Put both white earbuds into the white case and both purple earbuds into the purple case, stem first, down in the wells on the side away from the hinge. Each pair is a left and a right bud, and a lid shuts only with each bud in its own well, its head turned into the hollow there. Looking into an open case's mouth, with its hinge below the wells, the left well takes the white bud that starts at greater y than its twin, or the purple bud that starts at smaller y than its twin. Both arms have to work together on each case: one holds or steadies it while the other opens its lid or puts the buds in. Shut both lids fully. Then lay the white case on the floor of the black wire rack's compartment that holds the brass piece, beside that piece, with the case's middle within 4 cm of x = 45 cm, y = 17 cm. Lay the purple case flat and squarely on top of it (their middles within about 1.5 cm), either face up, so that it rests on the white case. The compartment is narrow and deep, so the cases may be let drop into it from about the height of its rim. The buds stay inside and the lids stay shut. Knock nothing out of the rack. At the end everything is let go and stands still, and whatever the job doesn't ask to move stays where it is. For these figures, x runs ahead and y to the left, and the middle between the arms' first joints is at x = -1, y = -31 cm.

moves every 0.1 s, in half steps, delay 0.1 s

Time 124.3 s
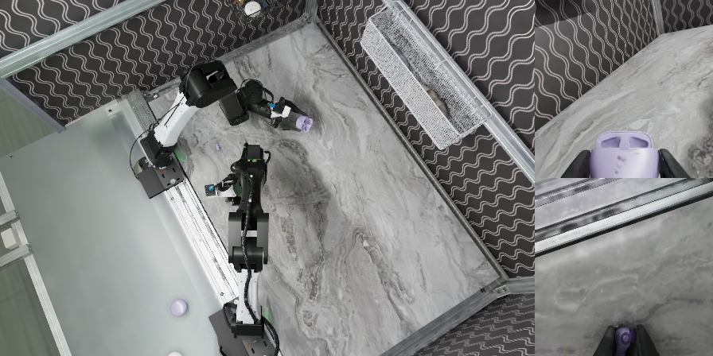C572 R468809332449586492484500599015 L531789389593505463463529412049

R499498487
R499498487
R500498488
R501498493
hold
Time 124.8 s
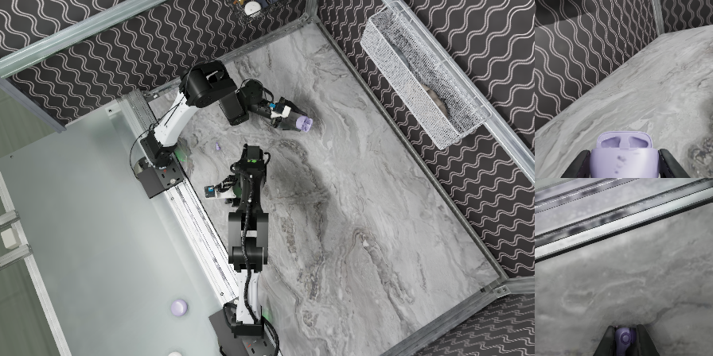C572 R468809330449585489483502599015 L531789389593505463463529412049

hold
R502498503
R502498503
R502498503
R502498503
R502498503
R502498503
R502498503
R502498503
R502498503503500501521
R500498504503500501521
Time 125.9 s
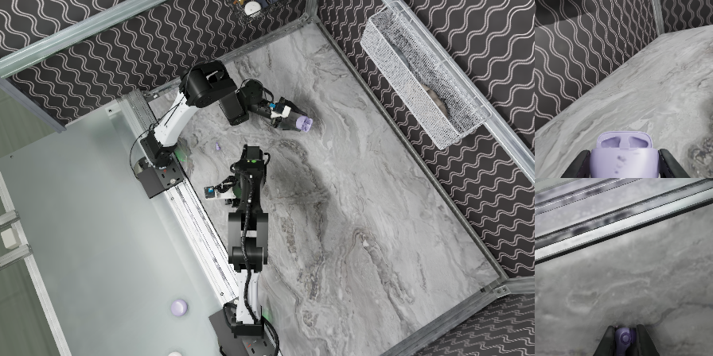C572 R468809330449586489483503599023 L531789389593505463463529412049

R500498504501500502512
R498496505
R497482504501498497500 L499500487
R496468505501498493500 L500500472
R496466505500494479500 L503500448500506500490
R497466506499490469500 L503500427500512500490
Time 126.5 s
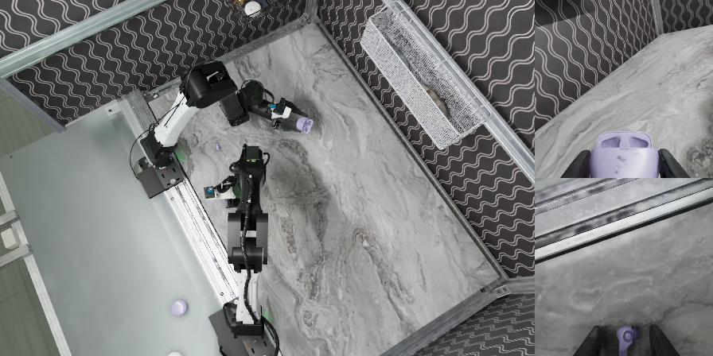C572 R468807330453587488481504598035 L532790385592505462462528412049

R497476504498488460500 L503496416499520498490
R503484498495490455500 L501494412501526497490
R510492494496492452500 L499494413501530497490
R513494495498494451500 L499494413501534497490
R515496498499498462500 L500494438501526497490
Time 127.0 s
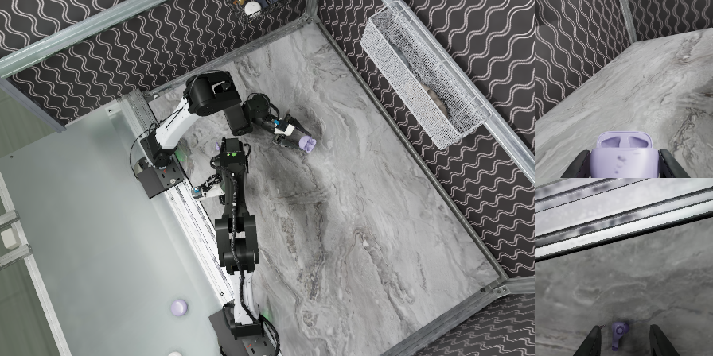C572 R466803330477596485473508596035 L533789368584505447447528420049

R516496500502498462500 L500496447500518500490
R515494503503498464500 L499504453499512503490
R514494504505498468500 L500506459499508503490
R508490507507494464500 L500504463
R508490507510494460500 L501504469
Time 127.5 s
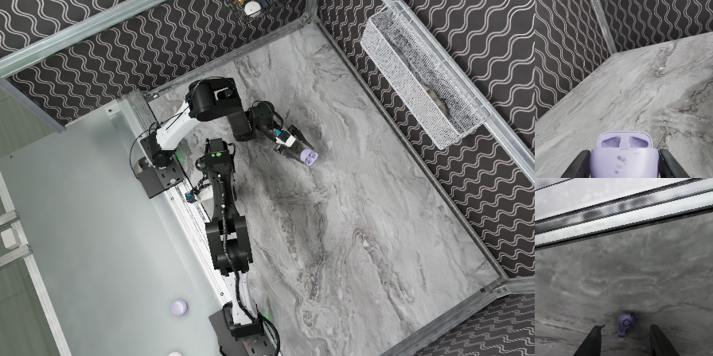C572 R467803330498599486471513595035 L533788358579504438440529425049

R509488509509496467500 L502504483
R508484509511496466500 L501504493
R509480511513496465500 L500504500
R506476510512498473500 L498504501
R499472510508500482500 L498504501
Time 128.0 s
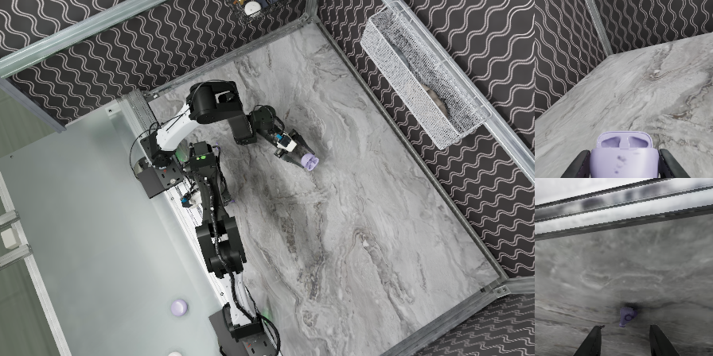C572 R466802329518598491468515594035 L534788356579504438440529425049

R499470510506502490500 L496504500
R500470512506504494500 L496504500
R501482506504504495500 L496502497
R501488502 L497500499
R500488504
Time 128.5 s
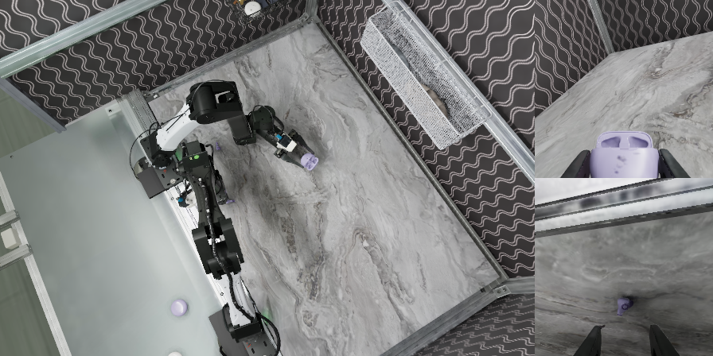C572 R466799330521598492469514594035 L534789356579505439440528425049

R500488504
R500488504
R498488505
R498490505
R498492505
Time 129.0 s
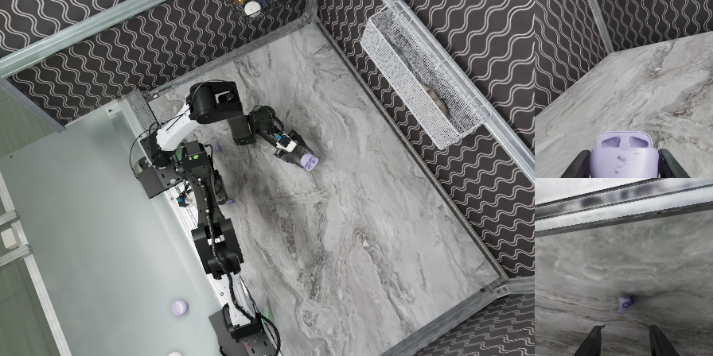C572 R466798330522597493470513594035 L533789356579505439440528425049

R501496502
hold
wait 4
R502510499
R503522498
R505532497499502498500
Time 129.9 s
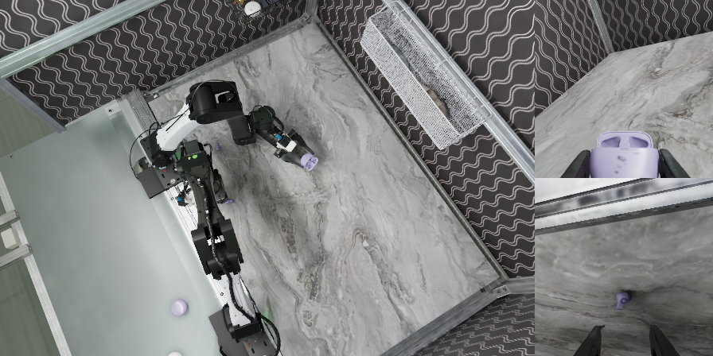C572 R466798331522597494470513595035 L533789356579505439440528425049

R509540495
R508536498
R508538498
R507536501
R506538499
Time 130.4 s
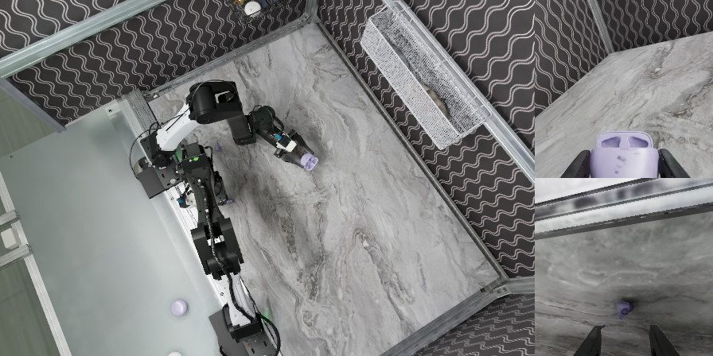C572 R466802330522597494470513595035 L533789356579505439440528425049

R506536499
R506536499
R508538498
R508536498
R509534495
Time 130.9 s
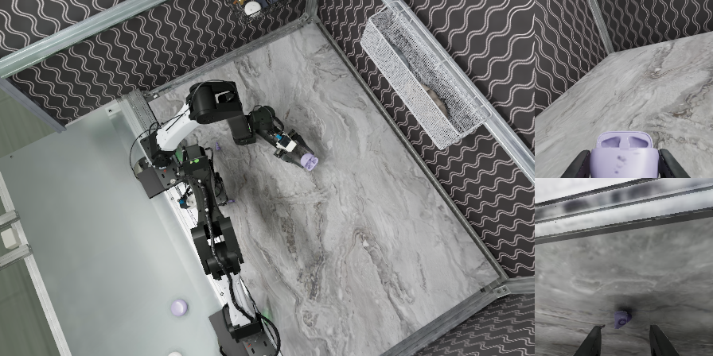C572 R466804330522597495470512595035 L533789356579505439440528425049

R509530495
R509528495
R509526495
R509526495
R509524495
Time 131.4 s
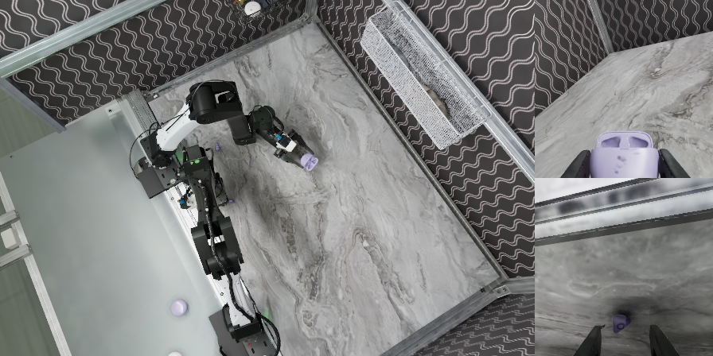C572 R466805330522597495471511595035 L533789356579505439440528425049

R506522494
R503518496
R500516496
R501510497
hold
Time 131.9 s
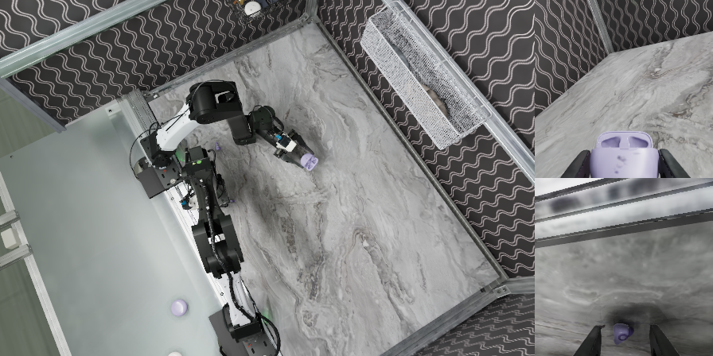C572 R467808330523597494471513595035 L533789356579505439440528425049

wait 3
R501502497
R501502497498500501495
R500500500500500500495
R498498501500500500491
R498498501500500500491
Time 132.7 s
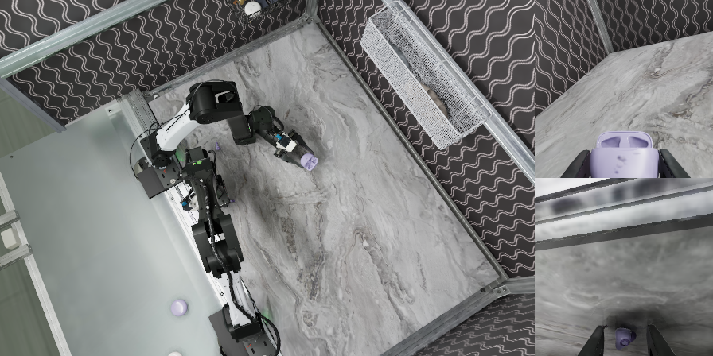C572 R467808330523597493471514595028 L533789356579505439440528425049

R498498501500500500491
R498498501500500500491
R501498502500500500491
R501498502500500500492
R504482500500500500493
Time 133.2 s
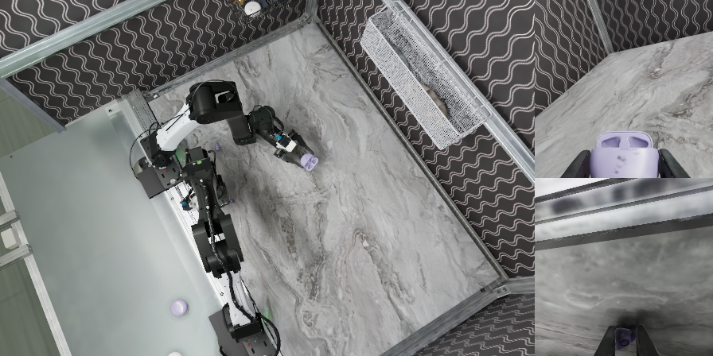C572 R467808330523597493471514595014 L533789356579505439440528425049

R506464499500500500495
R519450496503516501495
R528438496508530502506
R536436494514544504500
R537432493518552504500
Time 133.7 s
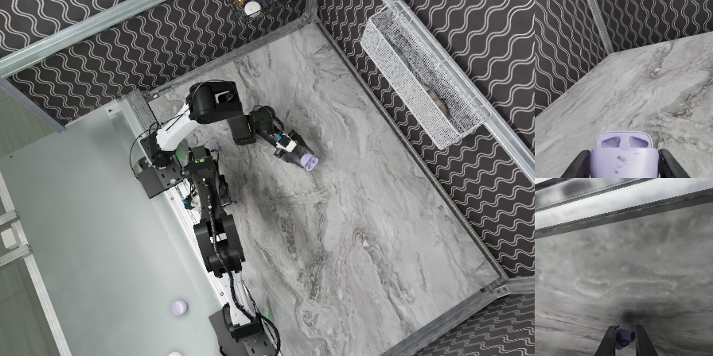C572 R472805329523597490480515597014 L533789356579505439440528425049

R535436489520556503500
R532448484516558505500
R530460481515558506500
R530462483515558506500
R528462484516558505500
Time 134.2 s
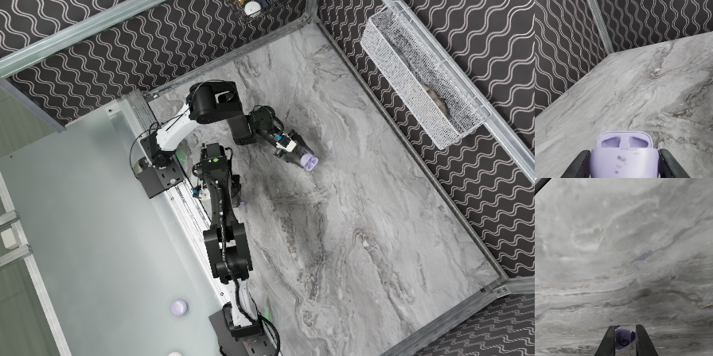C572 R480799327520597491513507599014 L533789356579505439440528425049

R526462490519560505500
R525464488519560505500
R526466493520560507500
R525468495520560507500
R524468498520560507500
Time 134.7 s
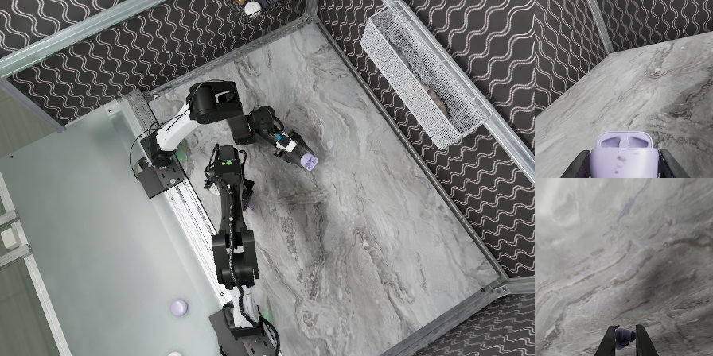C572 R487796323517598490546501589014 L533789356579505439440528425049

R522470499522560506500
R521470497522560506500
R521472497522560506500
R521470500522560506500
R522472502522560506500
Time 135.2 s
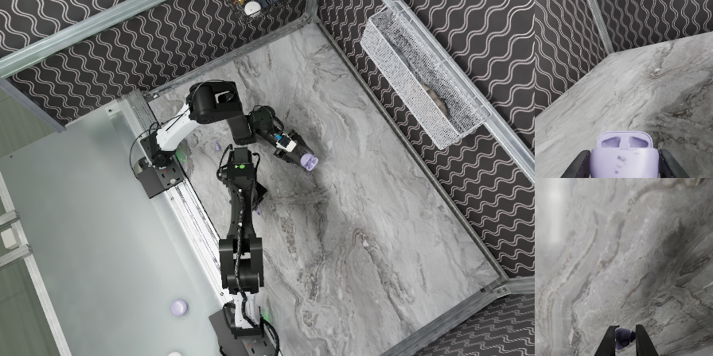C572 R494794320514599490573496568014 L533789356579505439440528425049

R522472502522560506500
R523472503522560506500
R523472503522560506500
R522472506522560506500
R522472506522560506500
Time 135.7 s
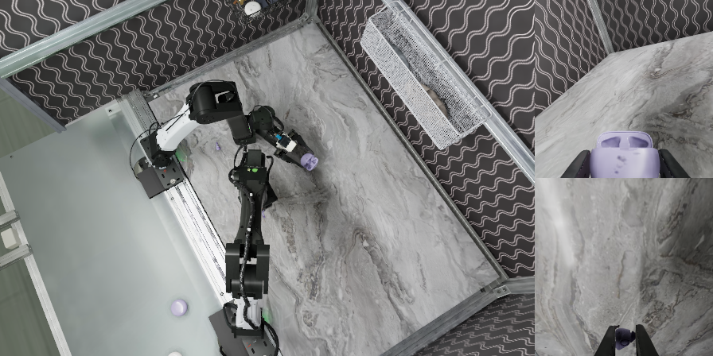C572 R500793318510599492592494538014 L533789356579505439440528425049

R520472507522560506500
R520472507522560506500
R521472509522560506500
R523470508519560505500
R524470510519562505500
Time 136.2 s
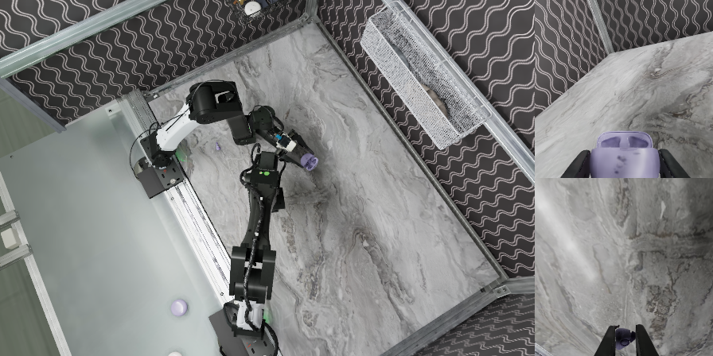C572 R505792317507600493600493504014 L533789356579505439440528425049

R523470512521562504500
R522468515522560506500
R523464517524560505500
R524464519524560505500
R525462520524560505500
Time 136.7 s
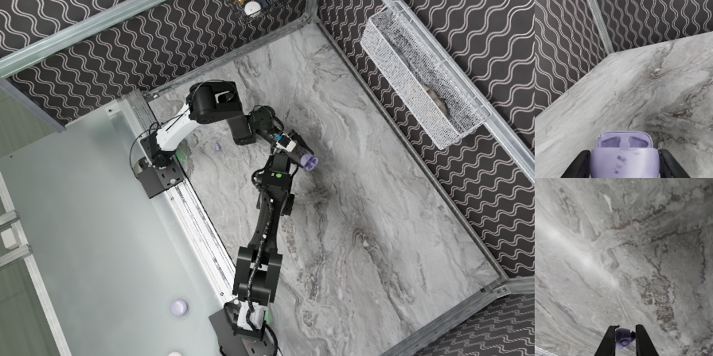C572 R511791315503600494595495469014 L533789356579505439440528425049

R525462525524560505500
R527458528524560502500
R528456533524562502500
R528456533524562502500
R528460533523562503500
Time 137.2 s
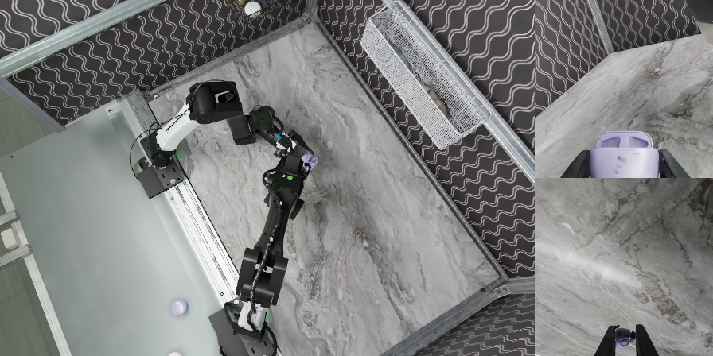C572 R516789316501600498578498438014 L533789356579505439440528425049

R528464530521560504500
R529466532521560504500
R528468530519560505500
R528472533517560506500
R526474534516560507500
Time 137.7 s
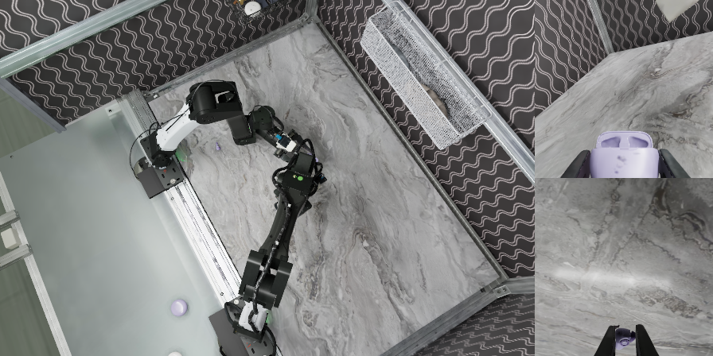C572 R521785319500600505552504415014 L533789356579505439440528425049

R527478535514560508500
R526480534514562508500
R527478535514562508500
R527476535516562507500
R527476540516560507500
